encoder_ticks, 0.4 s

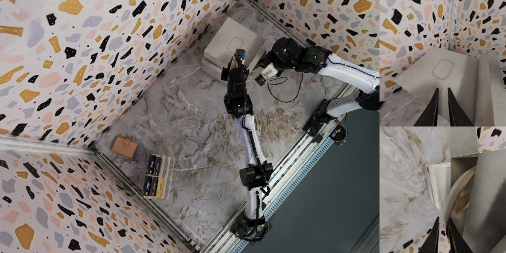R joints 10 90 82 -51 5 -81, 388 -251 208, 55 1 -84, 84 -1 55, 17. L joints -40 137 133 -18 17 6, 484 -169 250, 49 -79 -37, -85 -53 1, 16. Camera 367 282 1164, 10 -13 -99, -79 -62 0
2167,3069,2986,1466,2103,1128,17,1593,3608,3560,1840,2236,2116,16

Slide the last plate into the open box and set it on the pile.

2169,3059,3022,1429,2104,1128,18,1593,3584,3422,1960,2220,2110,16
